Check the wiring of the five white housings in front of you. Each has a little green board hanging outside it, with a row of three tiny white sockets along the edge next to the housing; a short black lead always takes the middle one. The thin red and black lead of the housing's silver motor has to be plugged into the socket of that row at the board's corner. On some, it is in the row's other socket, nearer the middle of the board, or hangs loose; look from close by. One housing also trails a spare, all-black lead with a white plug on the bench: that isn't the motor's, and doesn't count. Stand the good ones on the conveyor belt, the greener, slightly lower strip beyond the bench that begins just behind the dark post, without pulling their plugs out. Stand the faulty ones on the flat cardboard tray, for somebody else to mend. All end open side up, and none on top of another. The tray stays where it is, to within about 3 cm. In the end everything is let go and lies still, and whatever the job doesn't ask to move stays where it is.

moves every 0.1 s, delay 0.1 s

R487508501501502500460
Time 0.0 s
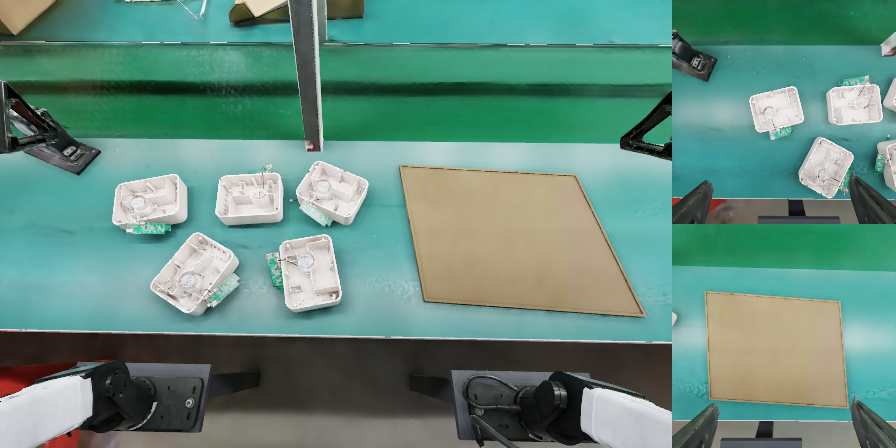C564 R590561306502588548600498500092 L412561308500587549600501500092

R474515502502504500460
R465519502502507501464
R475512499502509501482
R478512500503511500492
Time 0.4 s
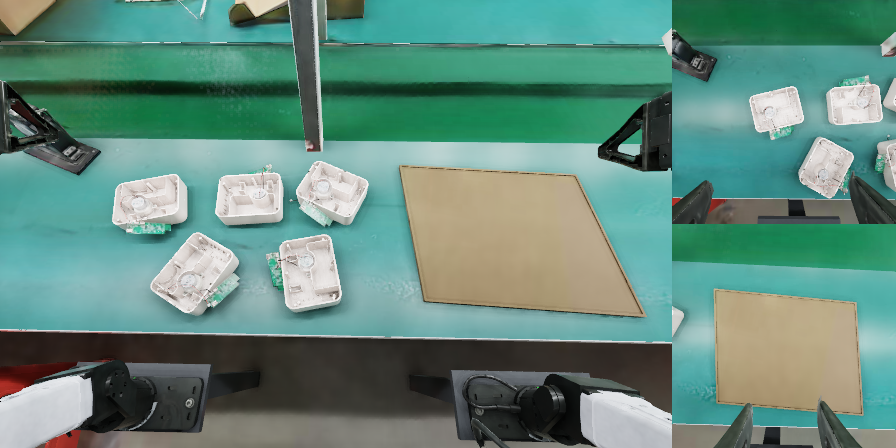C564 R581567307501588547600498501039 L412561308500587549600501500092

R475514502504511500500
R468518501504512500500
R478512500503512500500
R480512501504513500500
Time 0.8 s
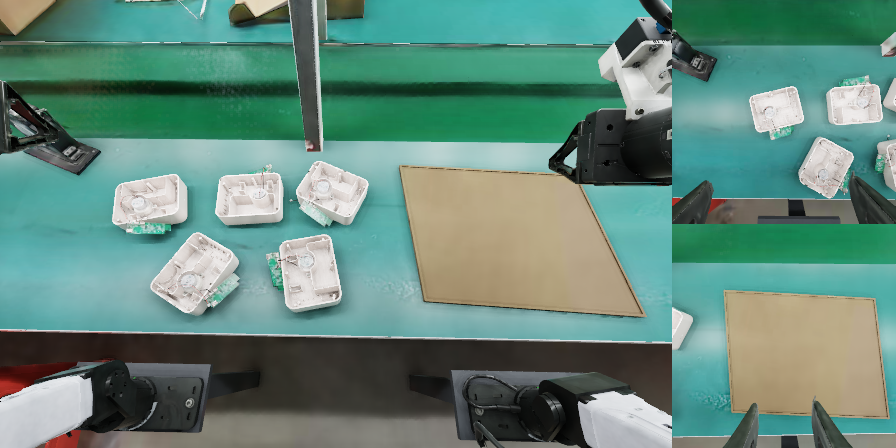C564 R570573307503587548600498497035 L412561308500587549600501500092

R477513504505513500500
R470518503505512500500
R479513503504511500500
R479515504504512500500
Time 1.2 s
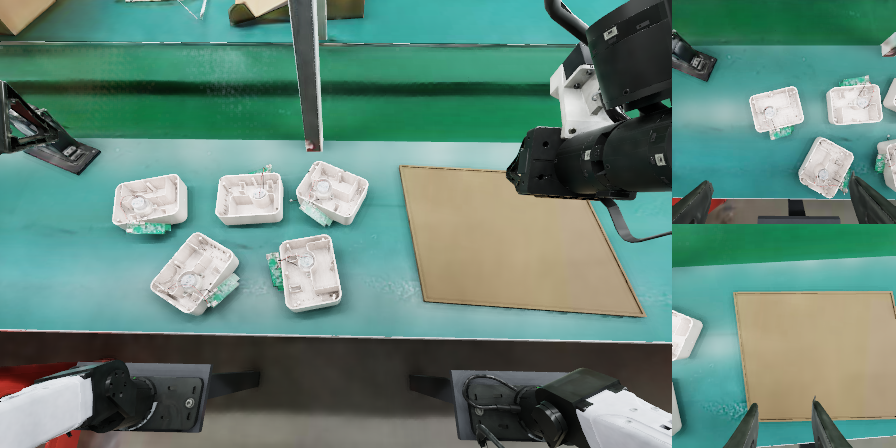C564 R560579307506586550600498491035 L412561308500587549600501500092

R475517506504512500500
R468520506504512499500
R477516505504511499500
R477515505505512500500
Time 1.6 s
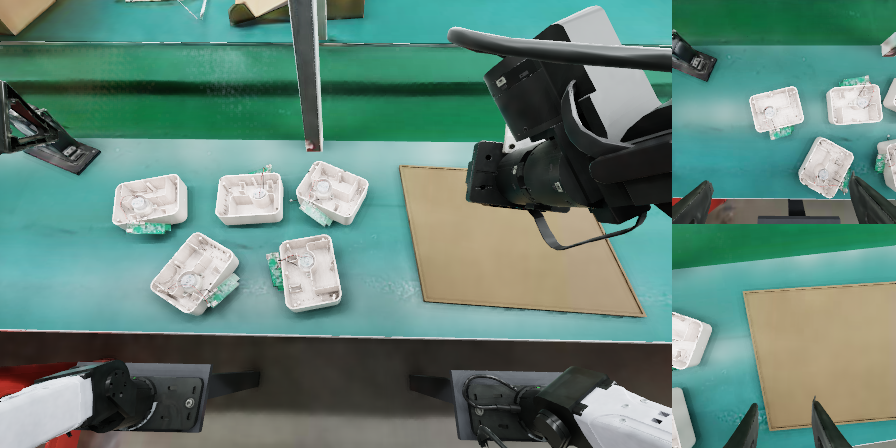C564 R550585308510585551599498485035 L412561308500587549600501500092

R475515505506512500500
R468520505505511500500
R477516505504510499500
R477515505505510499500
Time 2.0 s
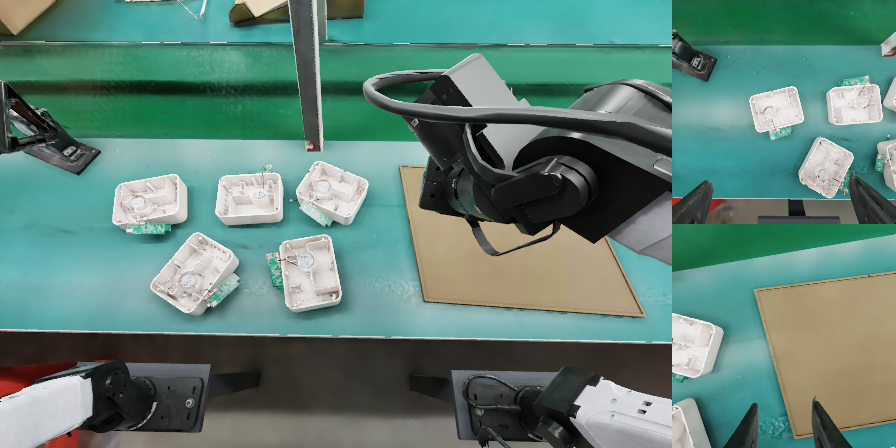C564 R541591309514584552598497478035 L412561308500587549600501500092

R472514506506510500500
R464516507507510501500
R471508508507509502500
R470504510509510502500
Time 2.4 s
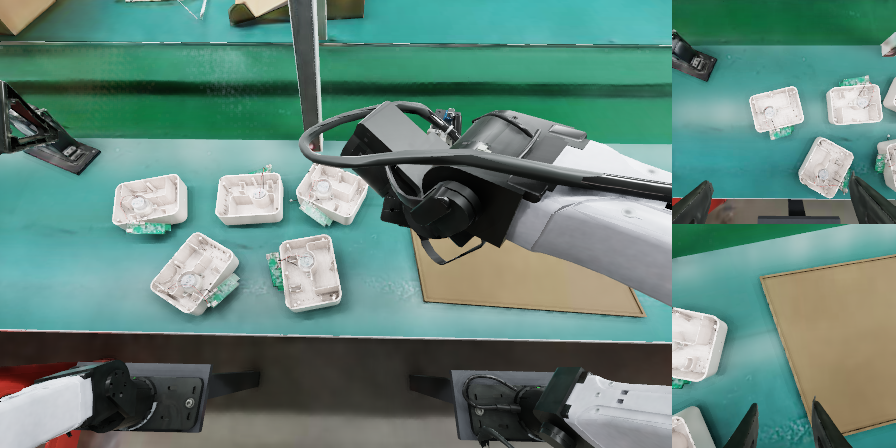C564 R532600309520584550596494472035 L412561308500587549600501500092

R466504511509510503500
R460510510509509502500
R470508508507508501500
R471506508508508502500
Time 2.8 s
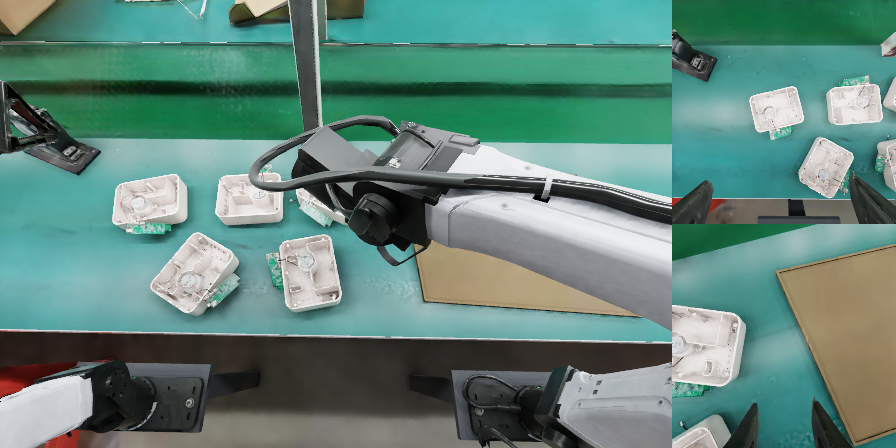C564 R522606310523583551594495466035 L412561308500587549600501500092

R471504508508508502500
R471505507507507501500
R475505506506506501500
R480503506506505501500
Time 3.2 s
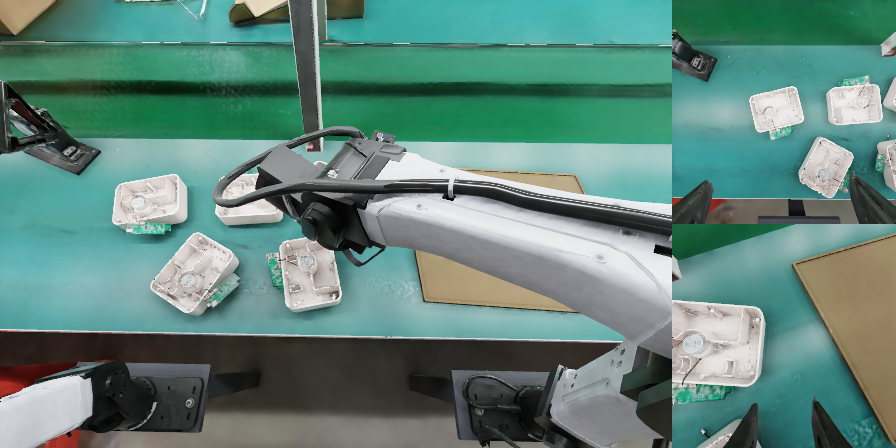C564 R513610311526581552592496460035 L412561308500587549600501500092

R483499505506504501500
R485499504506504501500
R486499504506503500500
R487499504505502500500
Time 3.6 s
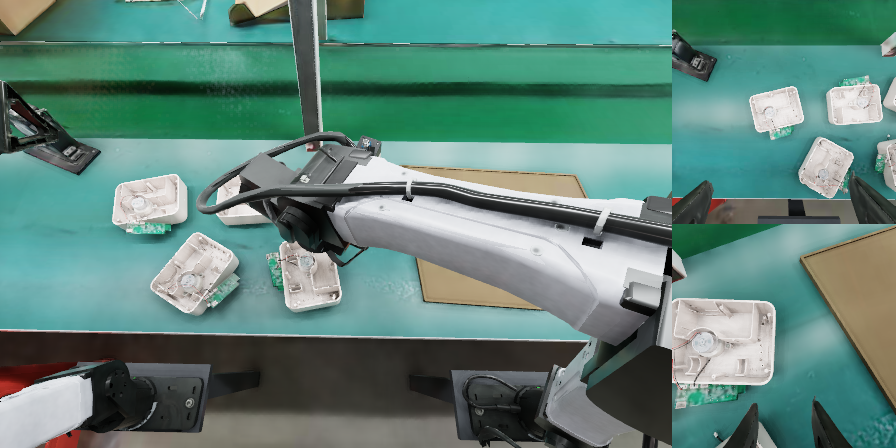C564 R509612312527580553590497457035 L412561308500587549600501500092

R487499504505502500500
R487498504505502500500
R488498504505502500500
R491497503504501500500
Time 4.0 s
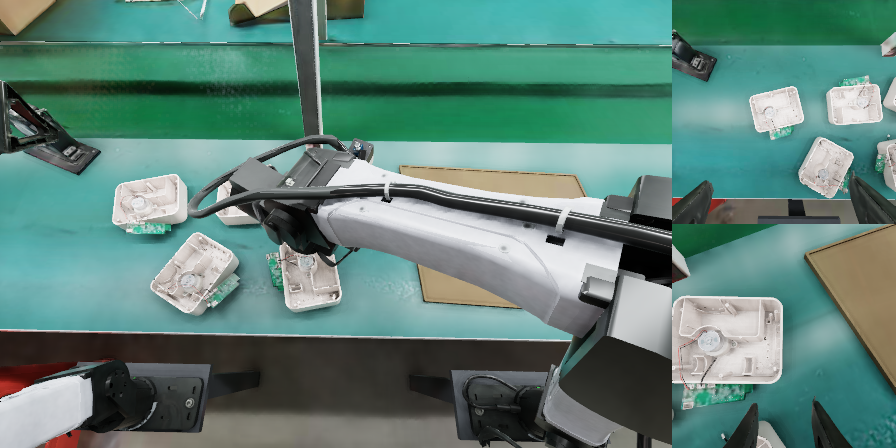C564 R507614312528580553590498456035 L412561308500587549600501500092

R493496503504501500500
R494495503504501500500
R494495503504500500500
R494496503504500500500
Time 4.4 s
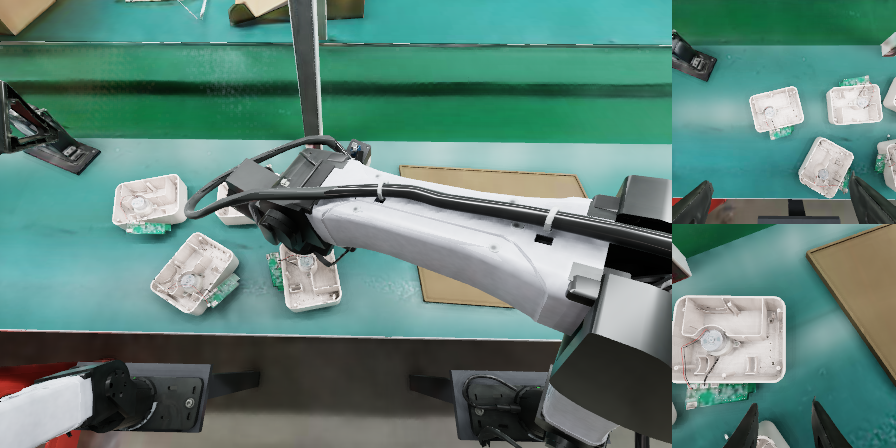C564 R506614312528580553589498455035 L412561308500587549600501500092

R494496503504500500500
R496497502503500500500
R498497502
R499498501
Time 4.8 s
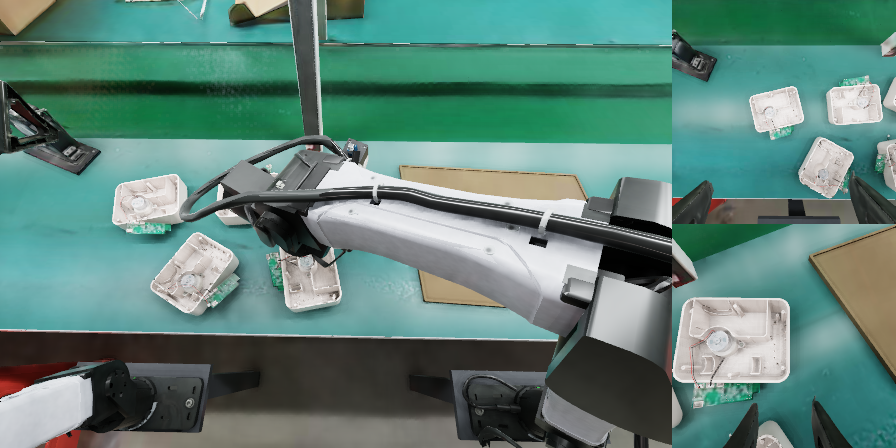C564 R505613313528579555589499455035 L412561308500587549600501500092

hold
hold
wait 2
R508501509500500500506
R516502518500500500506
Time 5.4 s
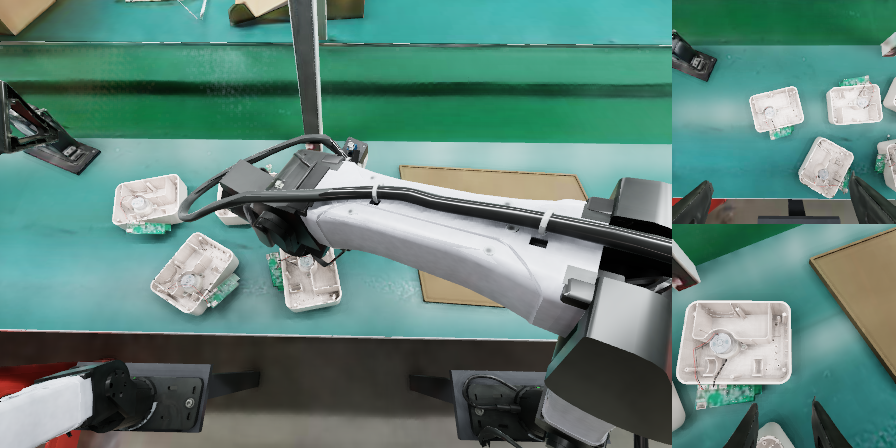C564 R505613313528578556589500455037 L412561308500587549600501500092

R523504522
R531505523498500497500
R528504518498499497500
R522502514
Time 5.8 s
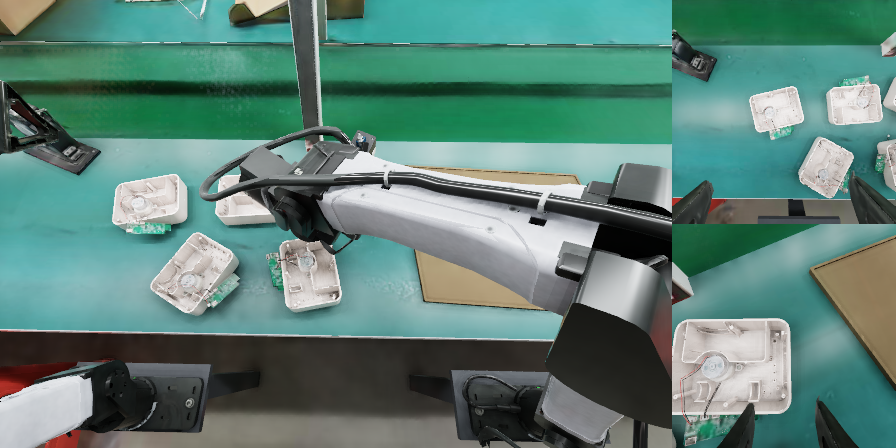C564 R509616319529578556589500454041 L412561308500587549600501500092

R519504510
R517506508
R515512505
R512517502
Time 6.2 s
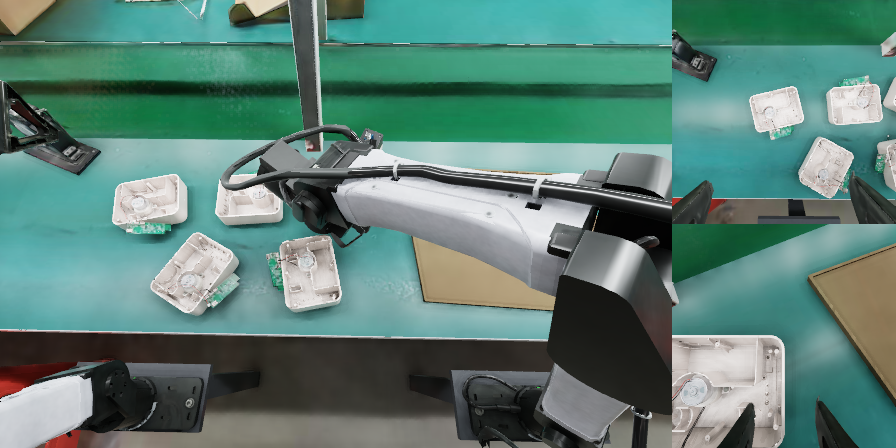C564 R512620323529577556589499455041 L412561308500587549600501500092

R511513500
R511514500
R510516500
R510518499
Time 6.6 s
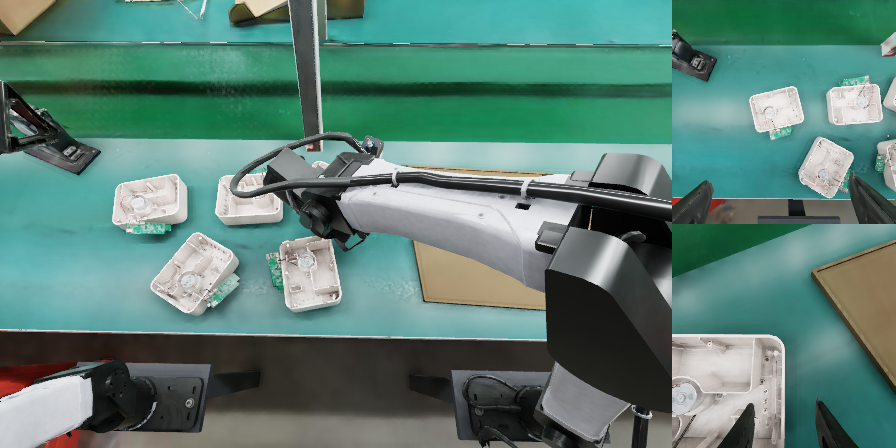C564 R512623324528577558590501456041 L412561308500587549600501500092

R511519499497500499500
R511517499497500498500
R508514499496500498483
R505511499496500498483
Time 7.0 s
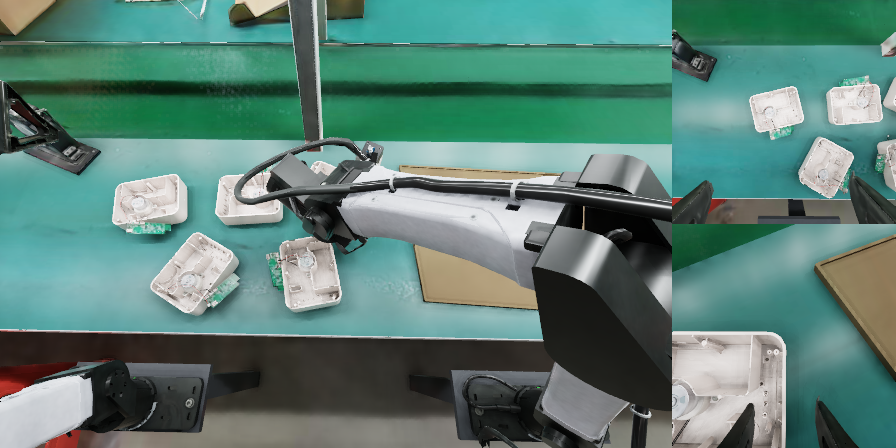C564 R512626324527577558590502456036 L412561308500587549600501500092

R501508500497500499492
R498505501
R497502503
R499502503
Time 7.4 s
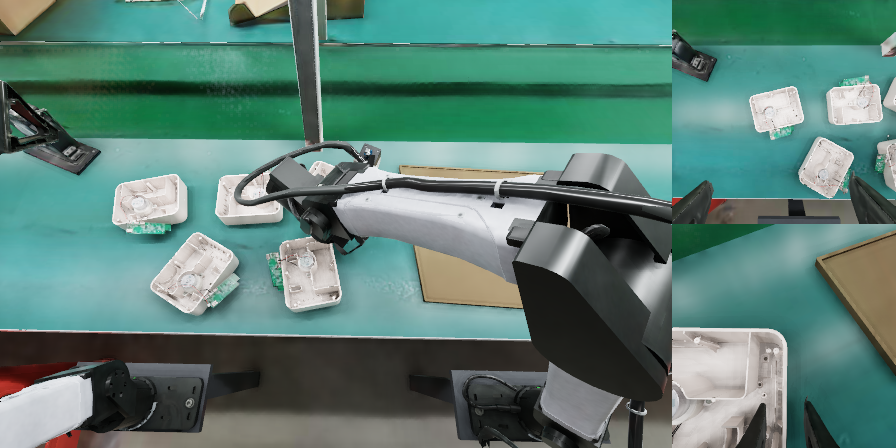C564 R512628324528577557590500456024 L412561308500587549600501500092

R501502501
R502502500
R502501500
R502501500
R502501500
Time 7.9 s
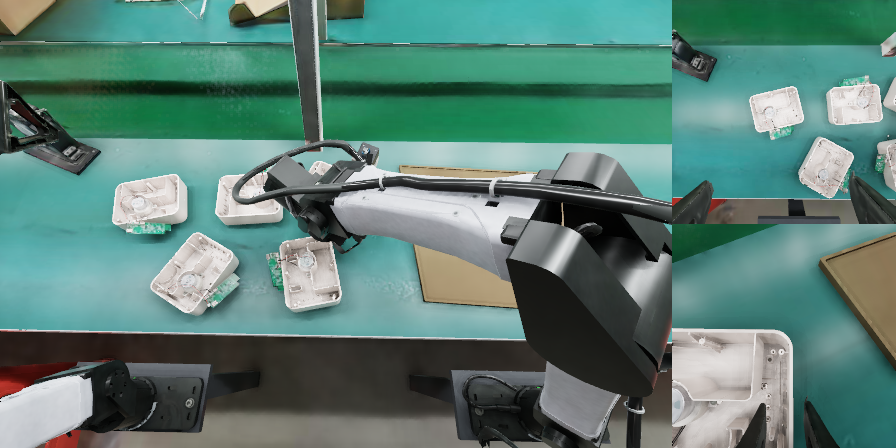C564 R511628324529577557590500456024 L412561308500587549600501500092

hold
R502501501
hold
hold
R500501499499500500475 L500500500500500500460
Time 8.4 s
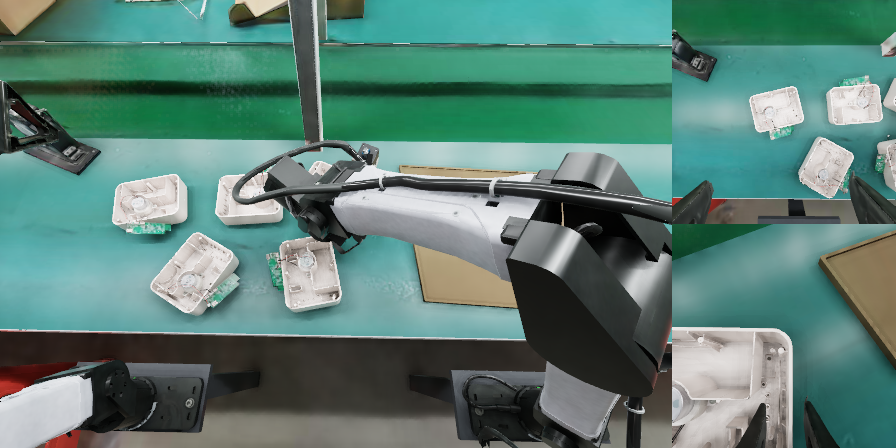C564 R511628324528577557590500456024 L412561308500587549600501500092

R500501500499500500475 L500500500500500500460
R500501500499500500494 L500500500500500500465
L500500500500500500482
L500500500500500500492
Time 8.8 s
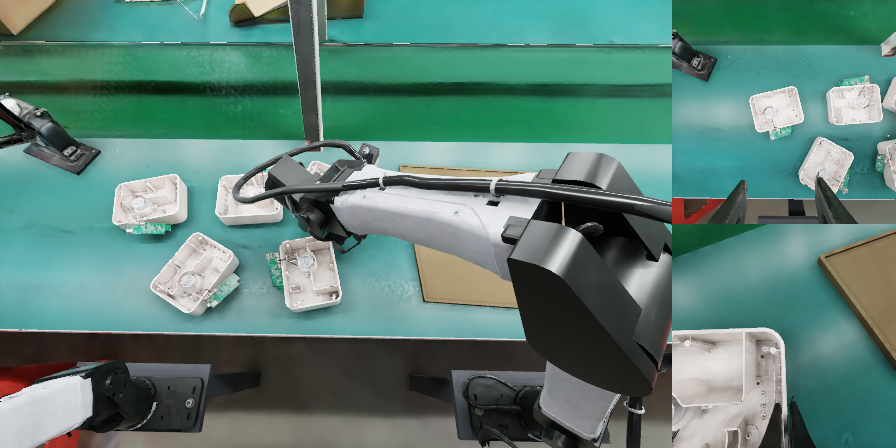C564 R512628324528578556590499456004 L412561308500587549600501500040

hold
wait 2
R503487502
R506473504501499501496
R514464511502498501496
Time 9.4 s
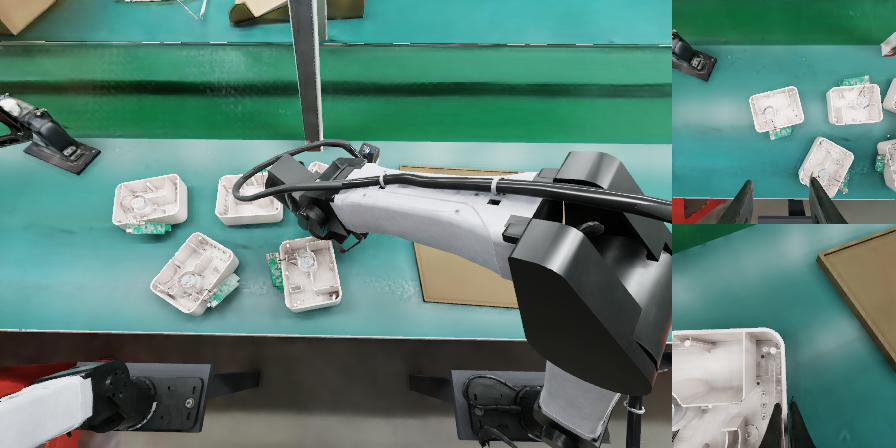C564 R512628324529579554590498456004 L412561308500587549600501500036

R522455518503497501496
R531456525504497501496
R535462528505495502496
R538473526505494501496
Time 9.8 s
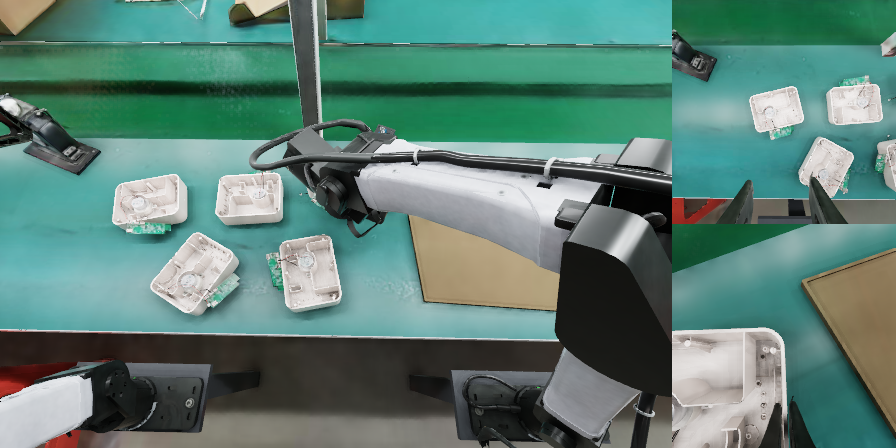C564 R519622329528581552590497457004 L412561308500587549600501500036

R530482515503494499496
R530486513501493498496
R531486517502493499496
R536484521503492499496
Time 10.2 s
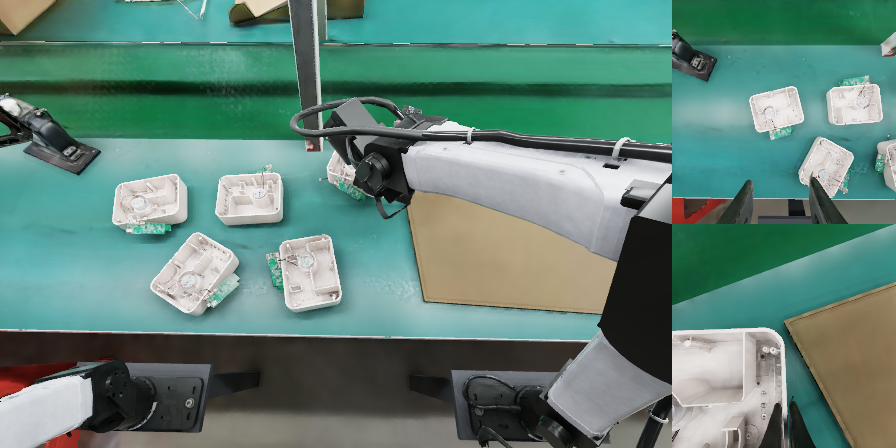C564 R529621335525581553592498460004 L412561308500587549600501500036

R530482517503494499496
R523482517503494499496
R517483520503494500496
R516484528503493500496 L503514502501498500500
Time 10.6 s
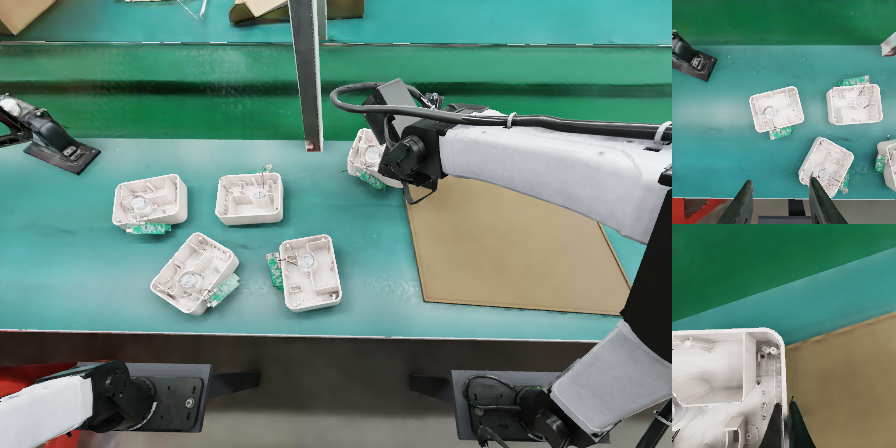C564 R539620342523581553593497464004 L412561308500587549600501500036

R520484537503494500496 L507527504503496500500
R518484545504493501496 L511538502503495499500
R511488535504494500496 L508526497502494499500
R510494533503493500496 L507525496502493499500
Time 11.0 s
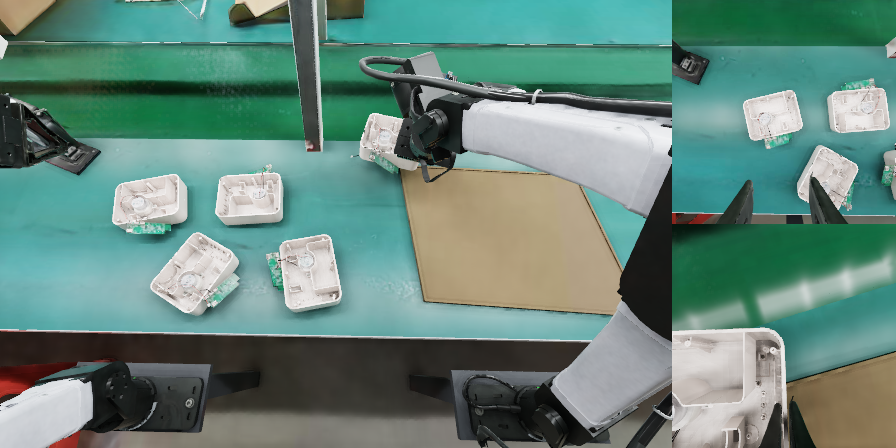C564 R546619352520582554595498467004 L414571311499586551600500500036

R510496536502493500496 L508528501504492500500
R513496543503493500496 L510536500504492500500
R512494534503495500496 L506527498503492500500
R512495533503495500496 L505526498503492500500
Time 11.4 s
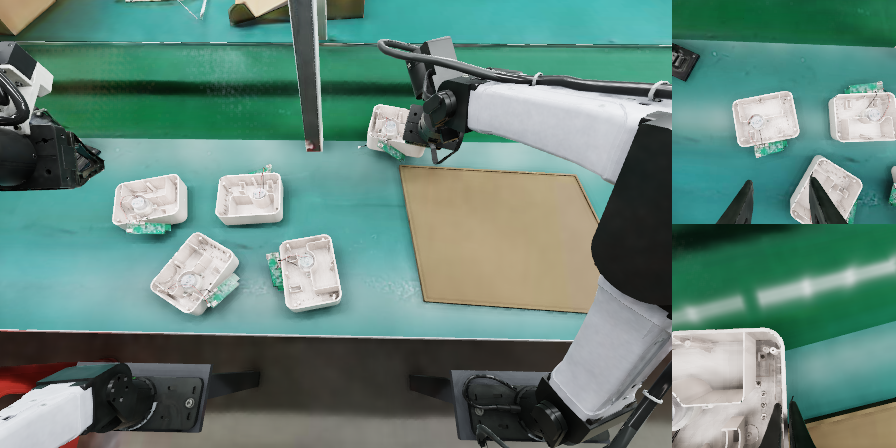C564 R550621363518582554596497472004 L418581312497584554600501505036

R510495537503494500496 L506528501504492500500
R513497542503493501496 L508536501504491500500
R512497531503495500496 L505528499502492499500
R513497530502495500496 L504527498503492500500
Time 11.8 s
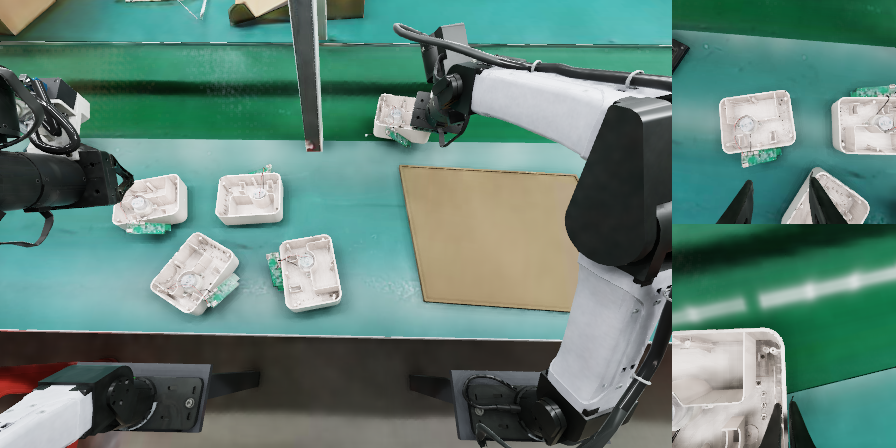C564 R554623374515582555597498476004 L420592313494583556600501510036

R512496535502494500496 L505527502505492500500
R513497542503493501496 L507534501504491500500
R513497532503495500496 L504527499502492500500
R512497527502495500496 L502524498502492500500
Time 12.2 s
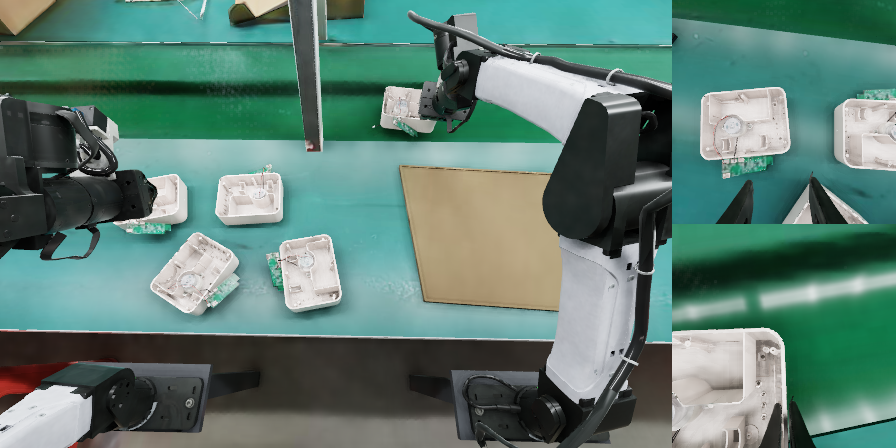C564 R559626384512583555598499480004 L423602314491580559599500515036

R508495525502495500496 L502522500502493500500
R504492524503495501496 L502520499501494500500
R505495519503496500496 L502519499500495501500
R504497516503497500497 L501517500501495501500
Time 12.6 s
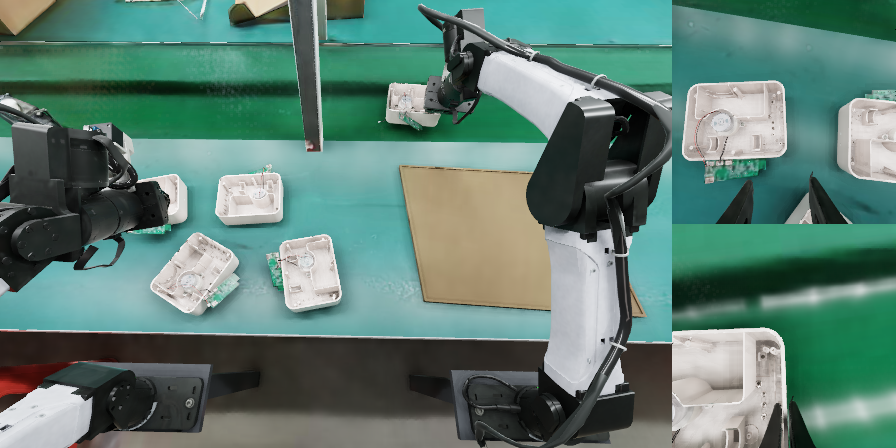C564 R562628391511583554599498483004 L424608315488579561598500519036

R503499514503498500496 L501517500500496501500
R502497510503498500497 L500513499500496500500
R502497507 L500508498
R502496506503499501496 L500504498
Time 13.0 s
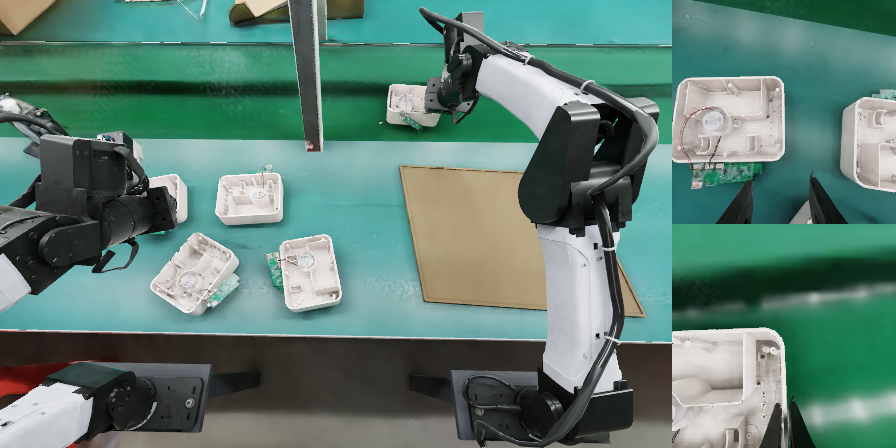C564 R563631393510583554599498485004 L425612315487578561598500521036

R501497506503499501496 L500503499
R502501506 L500502499
R501504505 L500502499
R501502504 L500502499
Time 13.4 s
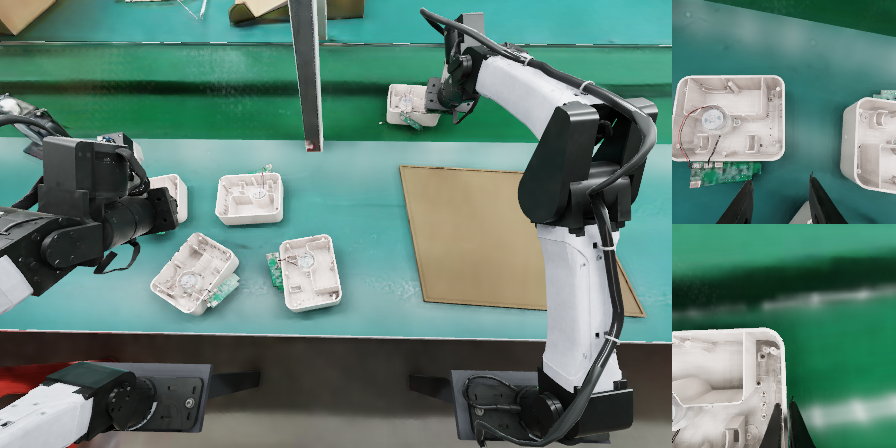C564 R563632394509583555599499486004 L425613315486578561597500522036

R502500502
R502501501
R502501501
R502501501
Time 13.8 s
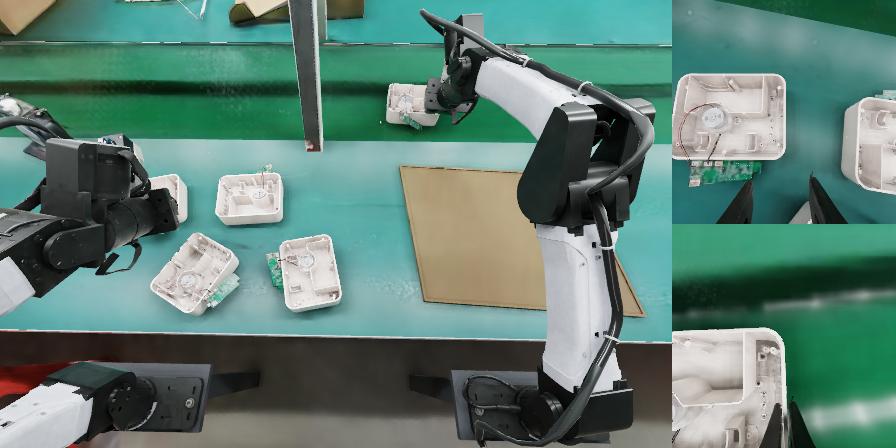C564 R563632395509582556599499486004 L425613315485578561597500523036

R502501501
hold
hold
hold
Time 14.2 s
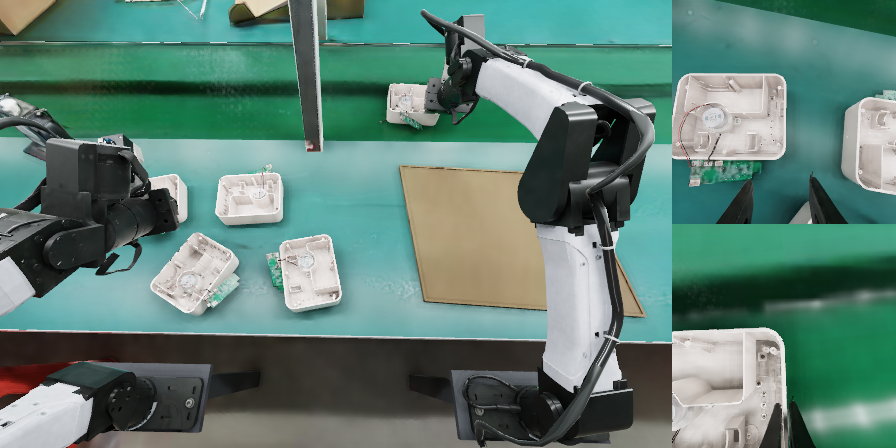C564 R563632395508582557599499486004 L425613315485578561597500523036

hold
hold
R500500498500500500518 L497503511500501500506
R500500498500500500518 L495504522500501500506
R500485498502500500512 L494506529
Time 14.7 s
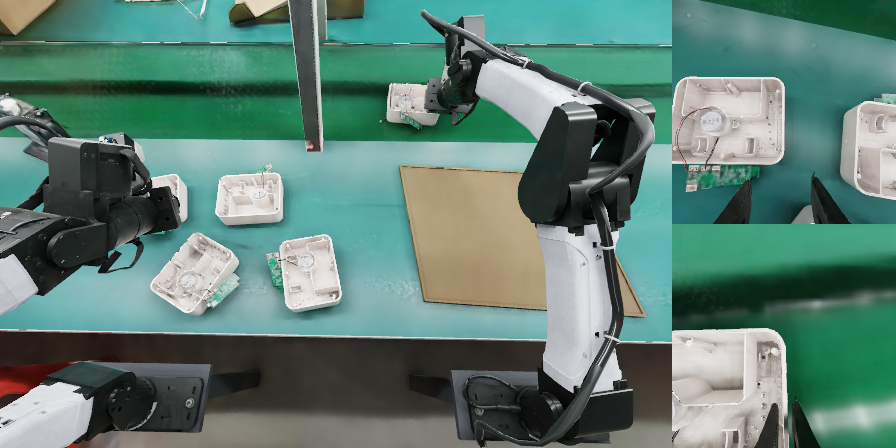C564 R563633395508582557599500486014 L425614317485578561597500523040

R500466501505500500500 L493500535
R498453501507500500500 L494497535
R495441500508499501500 L495500531
R490441495507497501514 L497508520
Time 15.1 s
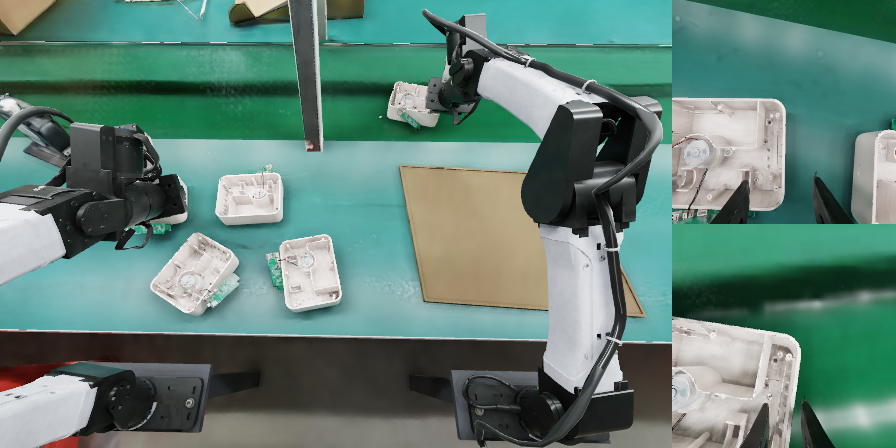C564 R564630395508581557599500486021 L423619325484579560597501524041

R485445490506496501514 L498513514
R482455487505494500507 L498516509
R480463486503494500500 L497522501
R476469487503493500500 L497522497497501500500
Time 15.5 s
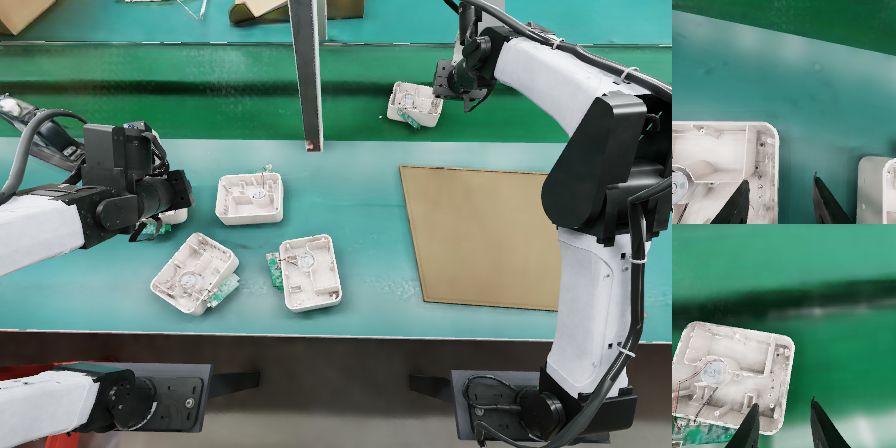C564 R563618392507579560599501488034 L423623330485577563597500523041

R478474491503494501500 L497514498
R480475492503495501500 L497507499498501500483
R482475493503496501500 L498502499499501500483
R483474492503496500500 L498501499499501500492
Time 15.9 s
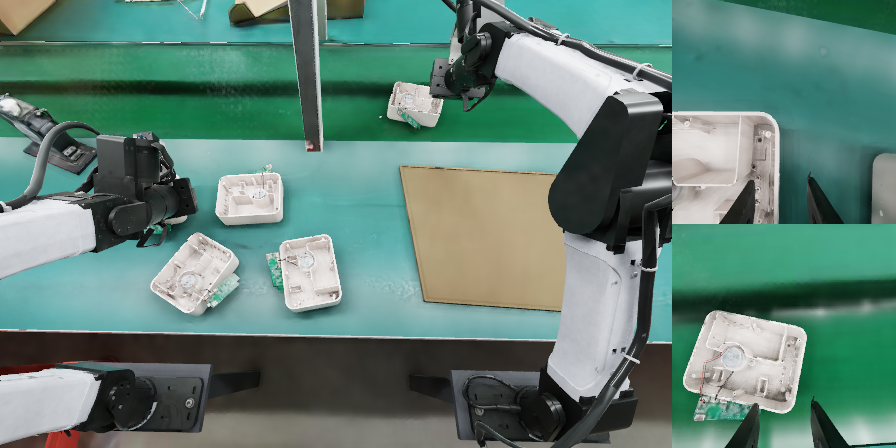C564 R560616389504580560600501492034 L423627330485578561597500523029

R482474492503495500500 L498501498
R482474492503495500500 L498501498
R483475492503496501500 L498501498
R483476492503496501500 L498500498
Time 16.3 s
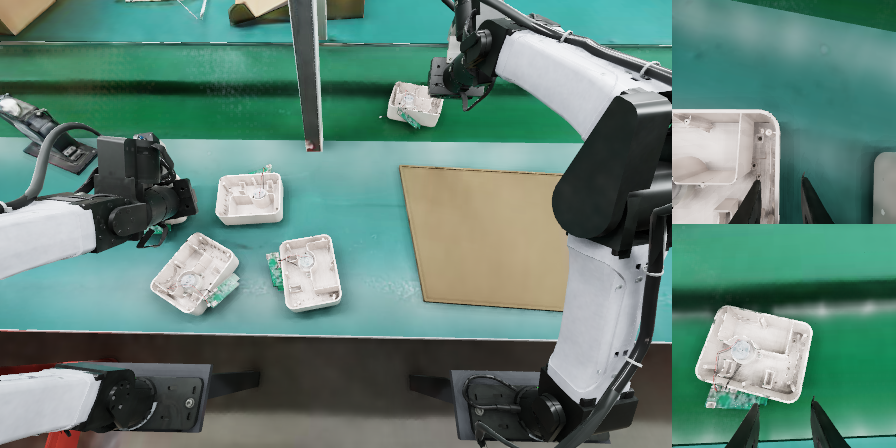C564 R558614387503580560600500494034 L423628329485578561597501523025

R485478494503497501500 L498499498
R487479496503497501500 L498499499
R488480497503497500500 L498498500
R489481497503498500500 L498498500
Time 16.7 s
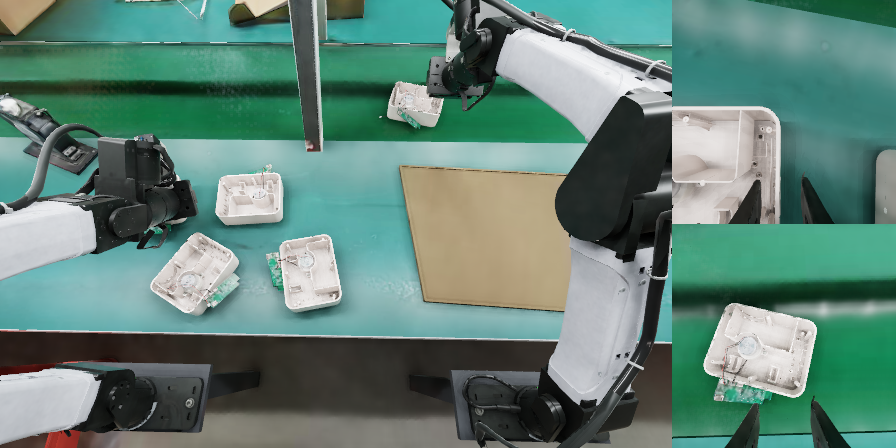C564 R557613386502580560600501495034 L423628329485578560597501523025

R489481497503498500500 L499498500
R489481497503498501500
R491482498503498501500 L500498500
R495488499 L500498500
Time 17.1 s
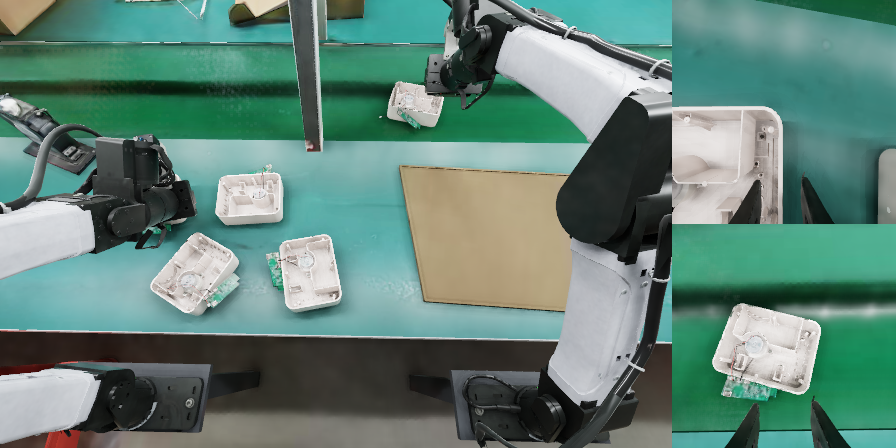C564 R555610386501579561600501497034 L423628329485579560597501522025

R498496500 L500498500
R499502500
R500503501
R499502501
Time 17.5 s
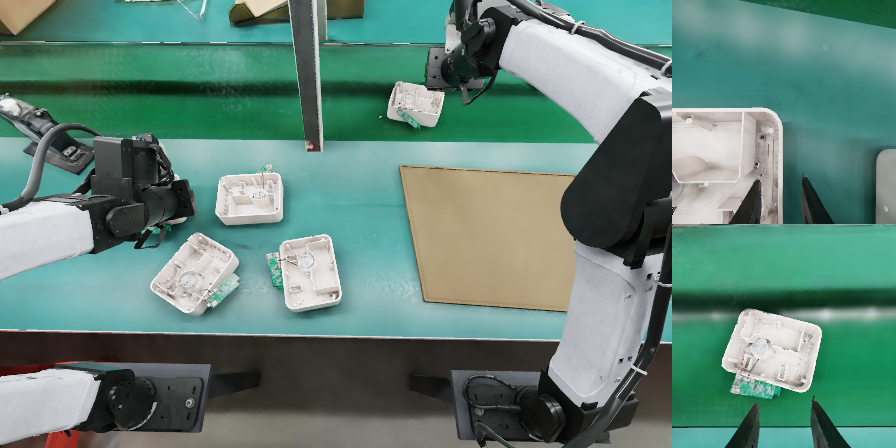C564 R554607386500578562600501498034 L423628329486578561597501522025

R499503501
R500502501
R500502501
R500502501
R500502501
R500502501
R500502501
R500502501
R500502501
R500502501
R500502501
R500502501
hold
L500500500500500500476
L500500500500500500476
L500500500500500500493
R500502500
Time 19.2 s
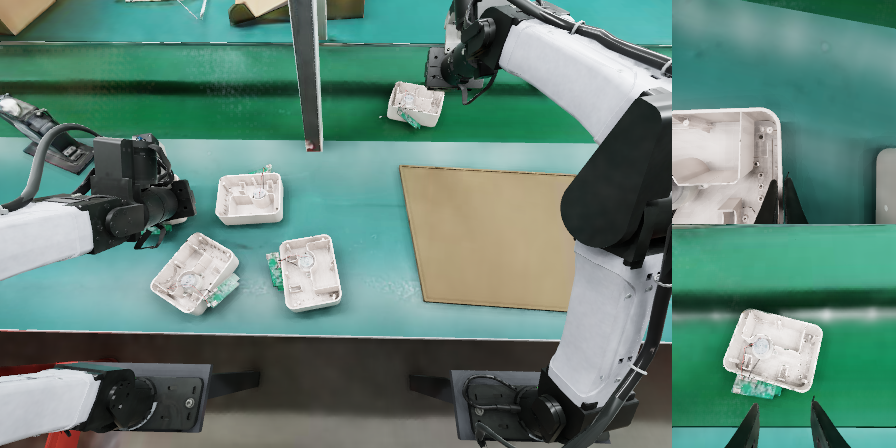C564 R554607386500578562600502498034 L423628329486578561598501522003

R500502500
hold
R492502492500497499500 L500487503502500500498
R483502483499494499500 L500475506
R476503475499492499500 L499465517502501499498
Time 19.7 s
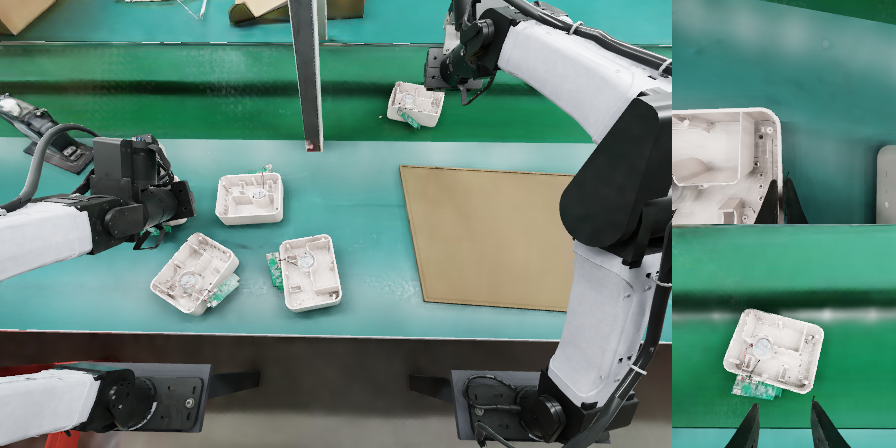C564 R553609385500579562600501499034 L422628327486580559598501522003

R473494470500491500500 L498456532504502499498
R472480469503490501500 L497460548506503500498
R471475468504490502500 L497473553505505500498
R470478466503489501500 L497488552501506501498
